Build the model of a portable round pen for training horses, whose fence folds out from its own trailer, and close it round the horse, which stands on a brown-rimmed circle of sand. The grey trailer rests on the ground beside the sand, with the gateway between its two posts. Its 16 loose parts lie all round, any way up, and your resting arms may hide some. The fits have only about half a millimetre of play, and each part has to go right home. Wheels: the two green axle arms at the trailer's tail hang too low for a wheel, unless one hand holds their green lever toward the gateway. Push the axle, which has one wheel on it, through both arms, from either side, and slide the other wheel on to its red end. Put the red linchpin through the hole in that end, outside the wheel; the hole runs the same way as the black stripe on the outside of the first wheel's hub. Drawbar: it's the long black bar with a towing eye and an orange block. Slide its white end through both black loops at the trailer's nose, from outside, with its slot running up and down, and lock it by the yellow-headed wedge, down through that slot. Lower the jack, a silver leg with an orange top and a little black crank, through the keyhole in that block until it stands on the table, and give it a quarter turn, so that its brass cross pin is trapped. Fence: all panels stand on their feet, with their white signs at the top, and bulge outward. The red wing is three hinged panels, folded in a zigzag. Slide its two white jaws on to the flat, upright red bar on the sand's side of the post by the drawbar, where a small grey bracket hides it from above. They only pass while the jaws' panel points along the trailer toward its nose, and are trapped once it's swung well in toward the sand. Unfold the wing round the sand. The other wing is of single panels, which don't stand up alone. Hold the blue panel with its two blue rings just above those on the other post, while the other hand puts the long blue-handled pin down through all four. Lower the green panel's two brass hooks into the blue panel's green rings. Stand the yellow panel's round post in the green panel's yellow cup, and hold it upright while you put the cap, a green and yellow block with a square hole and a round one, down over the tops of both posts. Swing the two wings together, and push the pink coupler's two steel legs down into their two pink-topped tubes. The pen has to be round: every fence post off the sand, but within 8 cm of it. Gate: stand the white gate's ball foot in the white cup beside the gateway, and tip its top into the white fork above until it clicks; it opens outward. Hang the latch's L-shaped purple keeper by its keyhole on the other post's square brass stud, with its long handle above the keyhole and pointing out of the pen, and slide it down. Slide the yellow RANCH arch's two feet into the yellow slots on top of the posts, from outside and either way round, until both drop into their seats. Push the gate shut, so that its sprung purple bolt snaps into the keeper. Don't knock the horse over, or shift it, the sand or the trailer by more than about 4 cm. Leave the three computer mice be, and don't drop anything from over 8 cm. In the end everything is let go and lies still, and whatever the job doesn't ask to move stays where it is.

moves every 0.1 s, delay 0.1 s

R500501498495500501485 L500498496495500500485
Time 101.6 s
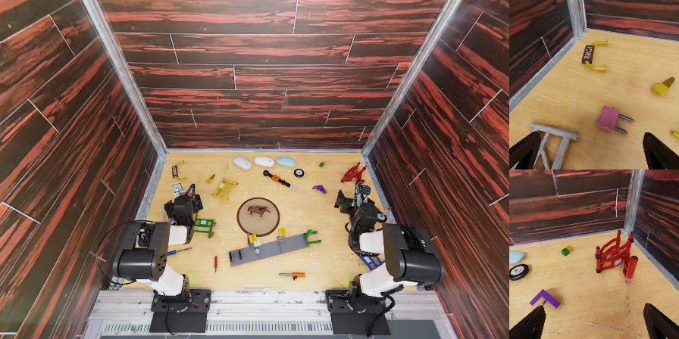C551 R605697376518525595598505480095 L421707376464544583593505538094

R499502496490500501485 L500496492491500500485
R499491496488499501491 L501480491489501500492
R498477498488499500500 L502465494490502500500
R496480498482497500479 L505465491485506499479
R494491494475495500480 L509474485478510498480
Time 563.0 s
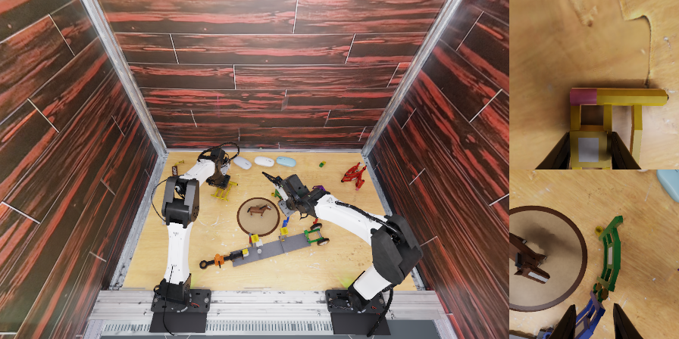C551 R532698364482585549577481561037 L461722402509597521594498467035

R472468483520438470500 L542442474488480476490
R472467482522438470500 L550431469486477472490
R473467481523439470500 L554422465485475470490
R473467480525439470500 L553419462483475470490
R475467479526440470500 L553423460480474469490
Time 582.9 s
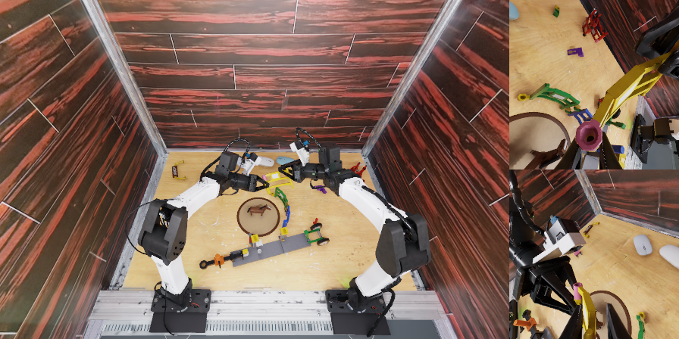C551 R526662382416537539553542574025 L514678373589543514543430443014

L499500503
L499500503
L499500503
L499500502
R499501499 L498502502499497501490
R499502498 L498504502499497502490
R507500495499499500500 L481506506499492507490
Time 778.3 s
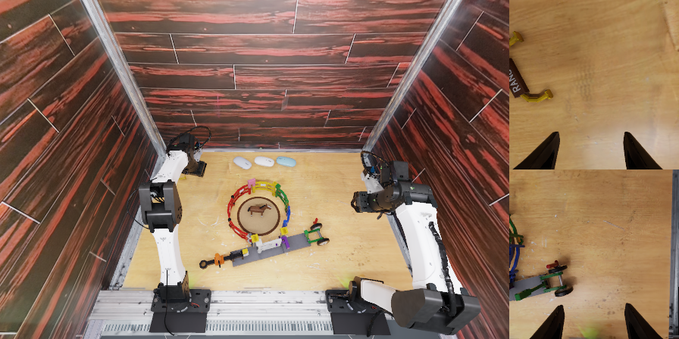C551 R596669346497592540600503501059 L430703409498593535599508486058

R505505503499502497500 L430524529507471492500
R504503503 L429525524506472493500
R503503503 L439522518505477495500
R501502503 L448519514505482496500
R500501503 L469510510504490498500
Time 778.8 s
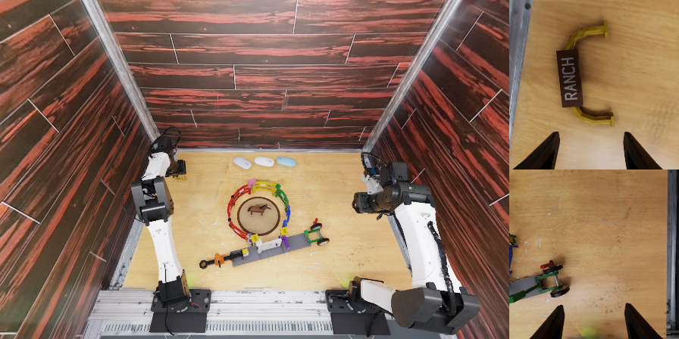C551 R597670346500592538600500499059 L403714416492593536598500522058

L485502511505495499500
L494497511505498500500
L495496511504499500500
L495497510504500500500
L496497509504500500500
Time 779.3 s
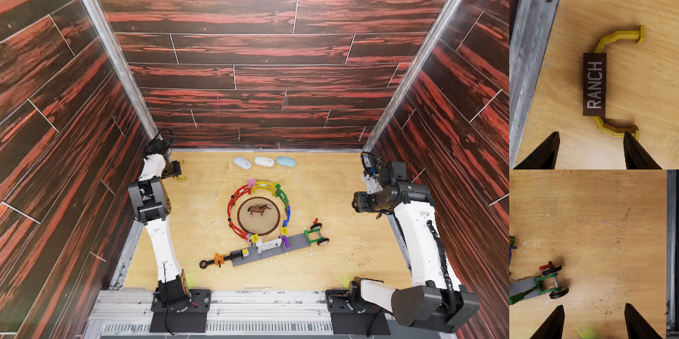C551 R597670346501592539600500499059 L398716416491593536596498529058

L497500506
L499502503
L499502502
L499502501
hold
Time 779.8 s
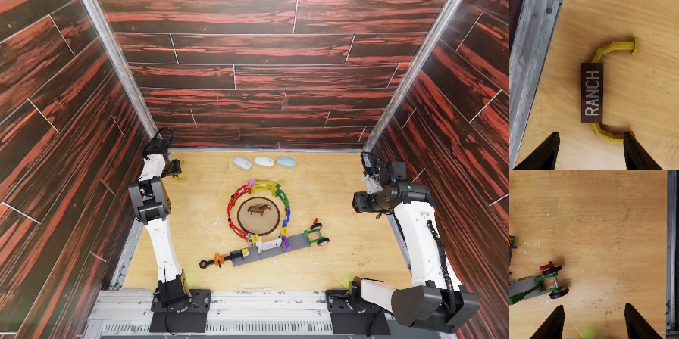C551 R597670346501592539600500499059 L398716418491592539596497529058

hold
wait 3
L500507503
L501512505
L501514507
L501513506
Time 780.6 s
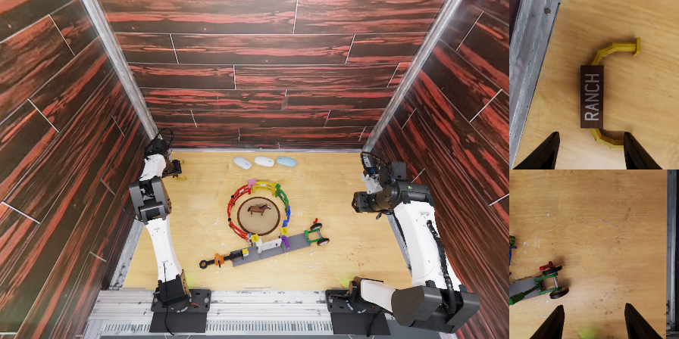C551 R597670346501592539600500499059 L397718419491592539596497528058

L500508507
L499505507
L499504508
L500503506
L500505505500500501500
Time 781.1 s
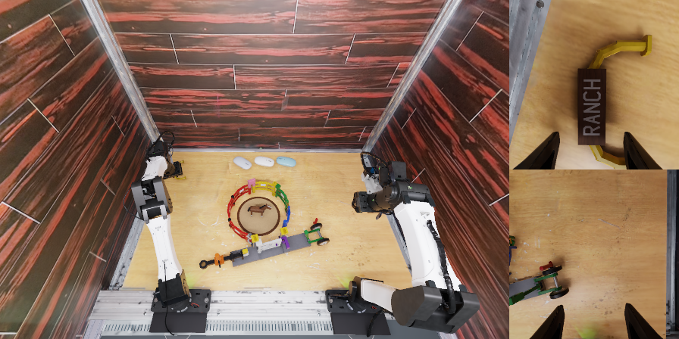C551 R597670346501592539600500499059 L397723420491592538596497528058

L500505504
L500504504
L500502502
hold
L500498502
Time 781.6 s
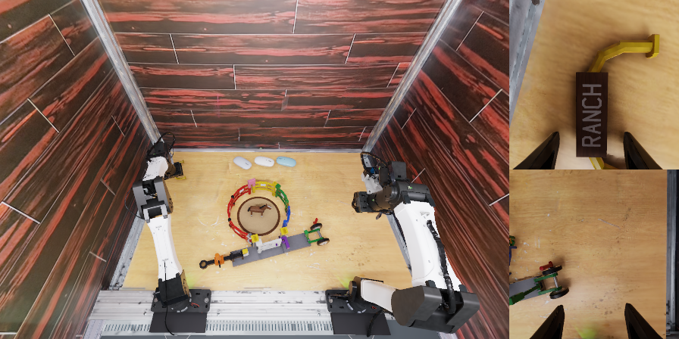C551 R597670346501592539600500499059 L397725421492592538596497529058

L500497502
hold
hold
L501501499
L501501499
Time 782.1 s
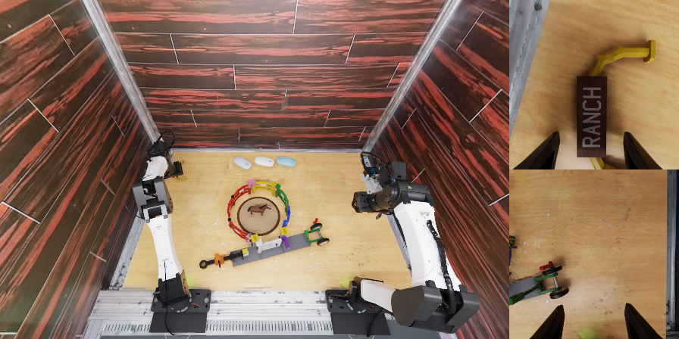C551 R597670346501592539600500499059 L397724422491592539596497528058

L501501499
L501501499
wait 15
L500501499499500500469
L500501499499500500469
L500501499499500500484
hold
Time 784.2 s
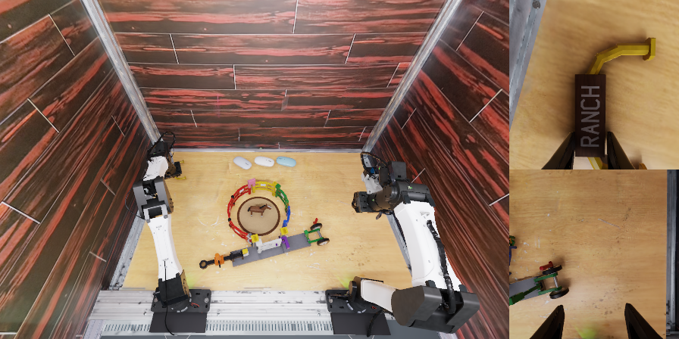C551 R597670346501592538600500499059 L397725422491592538596497528028

L500498501
L500497502
L500497502501500500484
L500498502501500500484
L500499501501500500487
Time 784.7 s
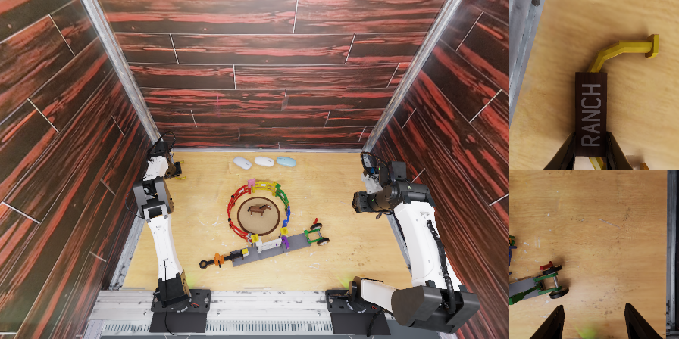C551 R597670346501592538600500499059 L397725421491592538596498529025

L500499501501500500488
L500499501501500500488
hold
hold
hold
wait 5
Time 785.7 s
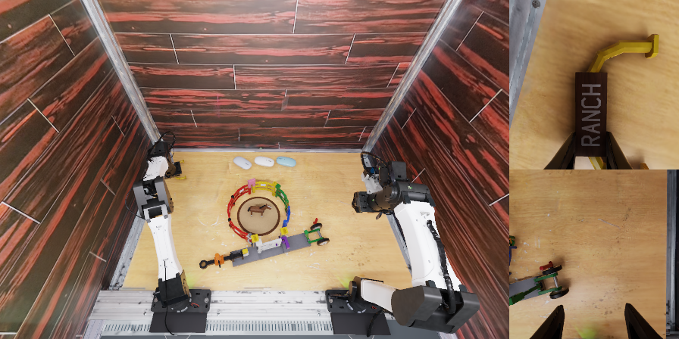C551 R597670346501592539600500499059 L397725422491592538596498529025

hold
L503490501501503501490
L505482503501506503490
L520468511505515508490
L535455519509524513490
L556444523514533518490
L567435526519538522490
L571433522521540524490
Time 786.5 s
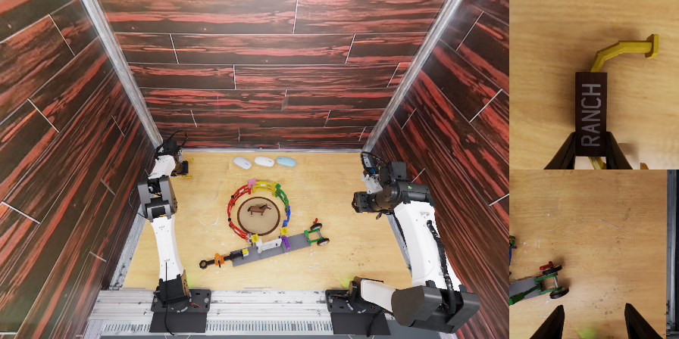C551 R597670346501592539600500499059 L410720424492590543600505506025

L570434519523539524490
R499499501500499501500 L567438511523538525490
R498499501500498501500 L566441506523537525490
R485499510502490504483 L566441499524536525490
R473499519503482506483 L567439495526535524490
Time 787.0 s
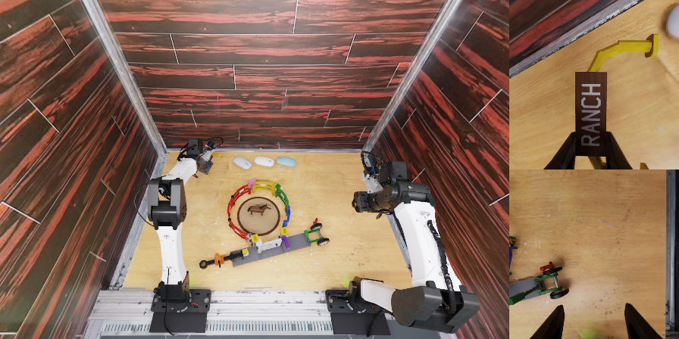C551 R597670347500592539600500499056 L441706424499579562586532460025

R454499530504472510491 L567439487527534524490
R442497538506465513500 L566438483529533523490
R432495540508461515500 L563439477530532523490
R428494538510460516500 L561439472531531523490
R424494532511460517500 L558441465533530522490
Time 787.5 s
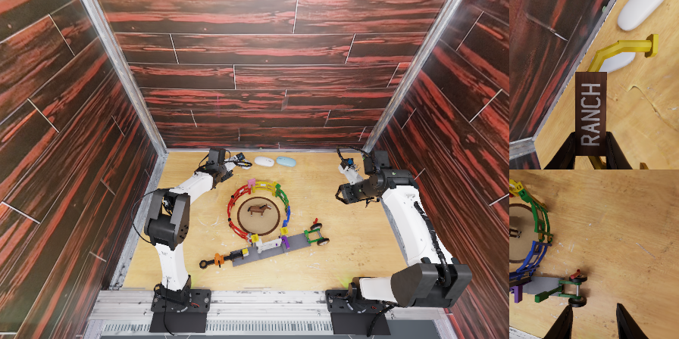C551 R579670358476590536593511534043 L470694411513563576549563440025

R423493527511460517500 L556442461534529522490
R421493522511460518500 L551444454535528521490
R421493518511460519500 L547444450536527520490
R420494511511460520500 L540448445536525518490
R420494506511461521500 L535452442536524516490
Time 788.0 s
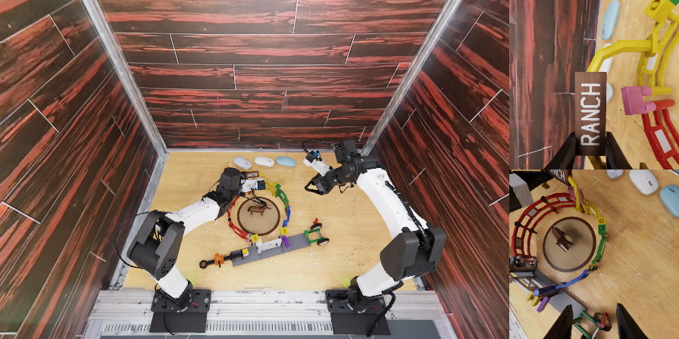C551 R550670368445580524563520575043 L492683388533543584505588452025

R423495500511462521500 L526463449529519511490
R426496496510464521500 L518472457523515507490
R440499494507471517500 L509475478516507503490
R452502493504478514500 L504477492512503501490
R472501495502487510500 L501477502509500499490
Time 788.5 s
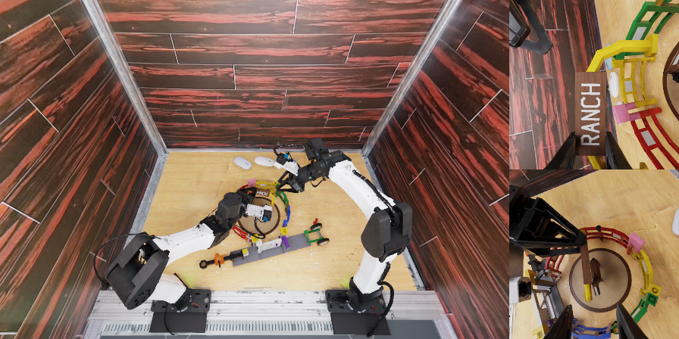C551 R523672368425566503521521595043 L501679368548530582483595475025

R486499498501492507500 L500479504507500498490
R493497500501496506500 L500481503506500497490
R495497500500497505500 L501481503506500497490
R497500500499497504500 L501483502505500497490
R498501500499498503500 L500487502504499498490
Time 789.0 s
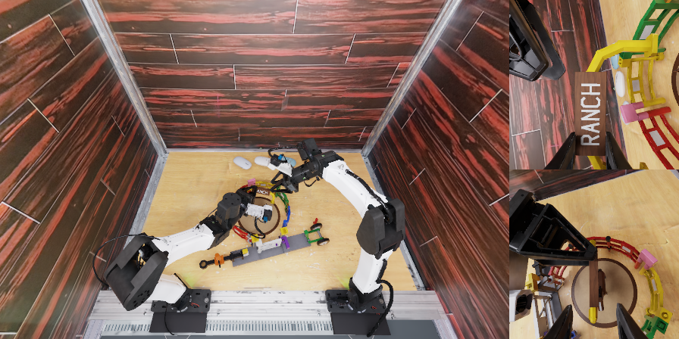C551 R518671367421562498513519597043 L502677368549526583483596480025

R498501500499498503500 L500492502
R498501499 L500495502
L501497501
L501498501
R500502500 L501498501
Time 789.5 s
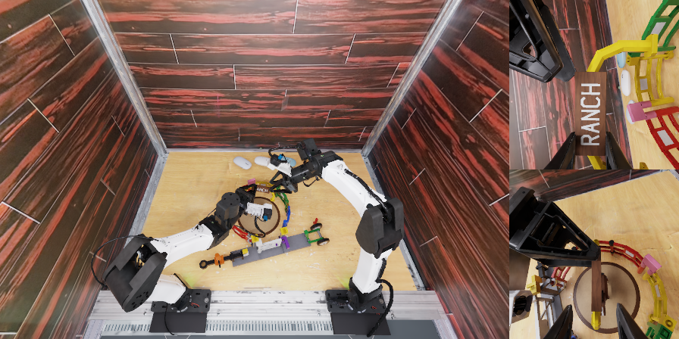C551 R517671367419559496510520597043 L501675369548523584484597482025

R501503500 L502498500
R501503500 L501498500
R501502500
hold
R501502500
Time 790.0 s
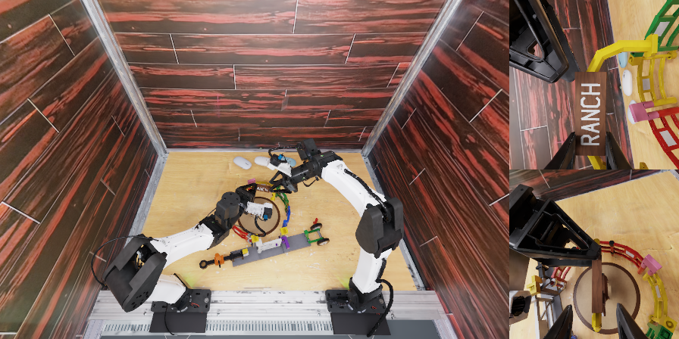C551 R517671367419559496510520597043 L501674369548522585485597483025

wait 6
R498503500
R496504501
R494505502500501499500
R493505502
R493505502
R492505501
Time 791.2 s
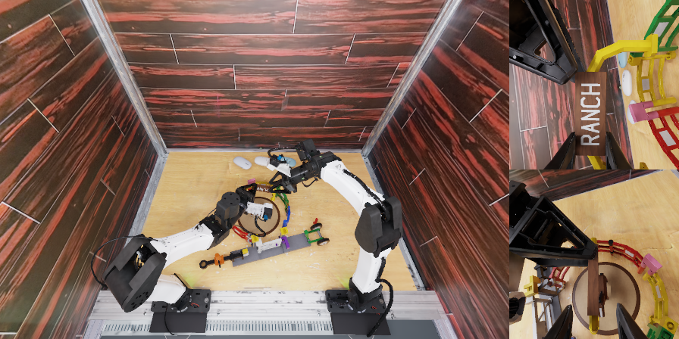C551 R516673368419559496510521597043 L501674369548523585484597483025

R492506501
R492506501
R492506502
R491505502
R491505502
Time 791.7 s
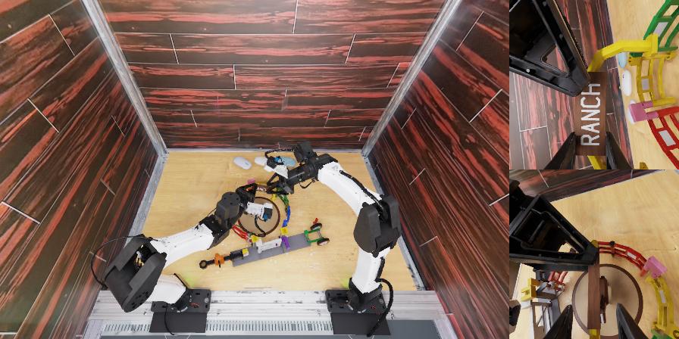C551 R514675367419559495510521597043 L501674369548523585484597483025

R492505502
R492506501
R492507501
R493505501
R495503502
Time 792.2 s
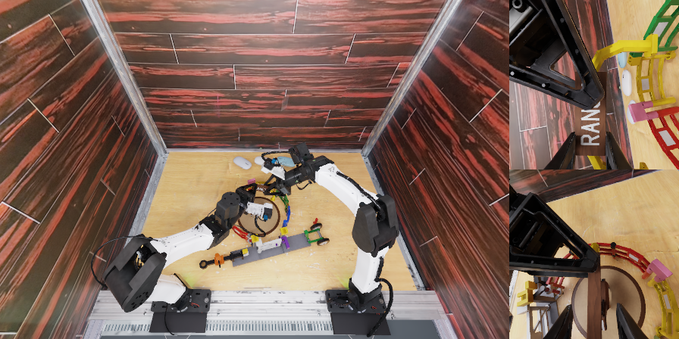C551 R511677367419559495510521597043 L501674369548523585484597483025

R497501502
R498500502
R498501502
R498501501
R498500501
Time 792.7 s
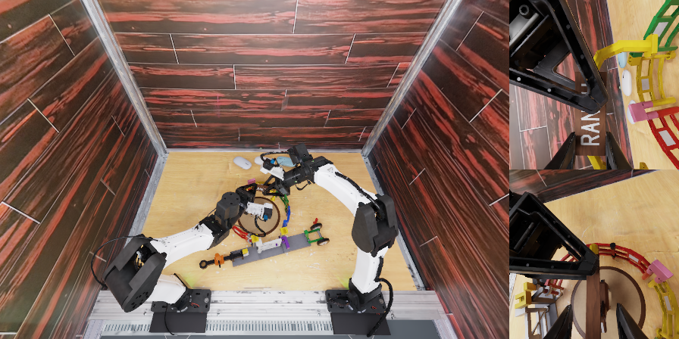C551 R511677367420559496510521597043 L501674369548523585484597483025

hold
hold
hold
R500499500500500501469
R499499500500500501469
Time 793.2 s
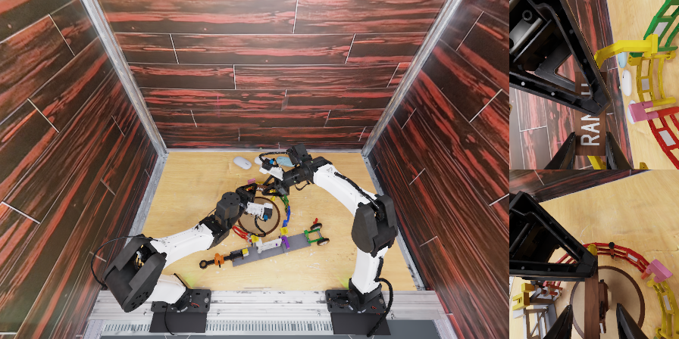C551 R510677367420560497512520597036 L501674369548523585484597483025

R499499499500500501471
R500499500500500500487
R501499500500500500490
R501499500500500500490
R501499500500500500490
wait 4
L501501500500501500520
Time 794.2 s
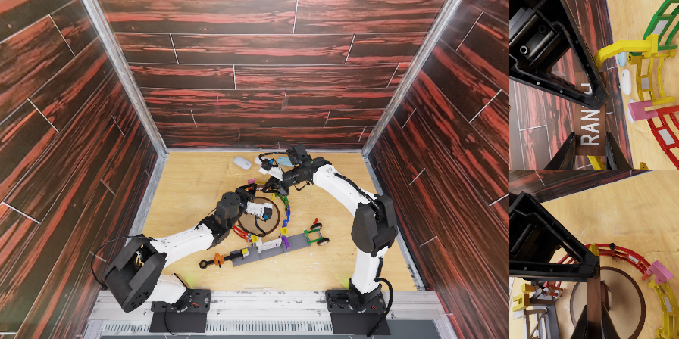C551 R510677367420560497511520597011 L501674369547523585484597482025

L500502500499501500520
L497505493498501502515
L493507486496501504500
R501500499 L489515470492504510506
R501501498500499499490 L487528457488506517506
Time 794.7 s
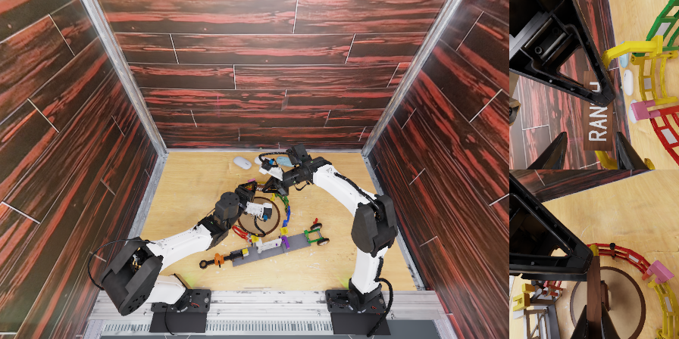C551 R510677367420560496511521597011 L501671367549522585485597483045

R504496484502496497490 L486544441483513527500
R506491469505493495490 L486556431479518535500
R510484450509488494490 L480561424478522540500
R511475435513483494490 L476561419478524542500
R514480430516481495490 L470552422481524539500
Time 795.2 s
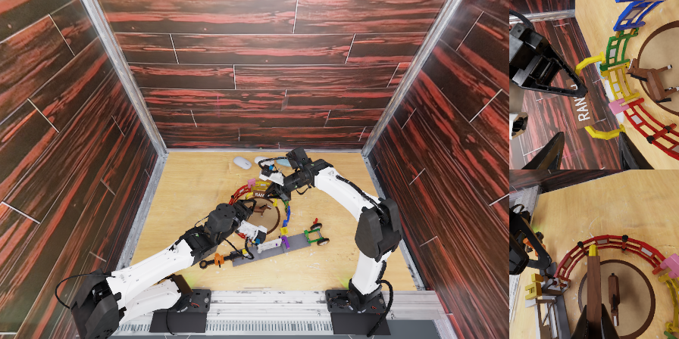C551 R511677358424564492505518598011 L498675345555544571459588478049

R517492431517480496490 L466541426483524535500
R520515436514482495490 L471527444488519526500
R520528442513483495490 L477517458493515519500
R516533457510487497490 L485516474495509513500
R511531470509490499490 L489516484495506511500
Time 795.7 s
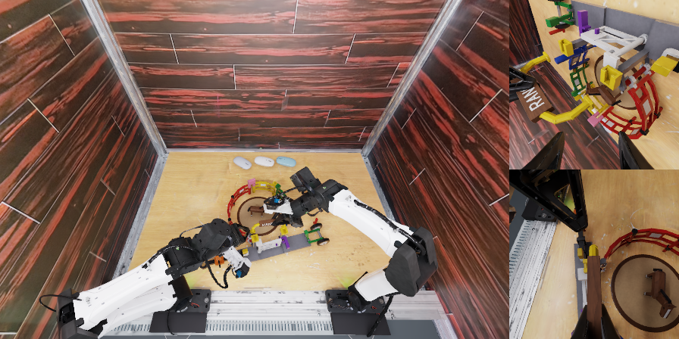C551 R518679330431570484483505598011 L491680323556565552433572483049

R506524486507494500490 L492515492496503509500
R503519493504497500490 L494513495496502507500
R500509499504498501490 L495511496497502506500
R498502500504499502490 L496510496497502506500
R498498501504499502490 L496508497498502504500
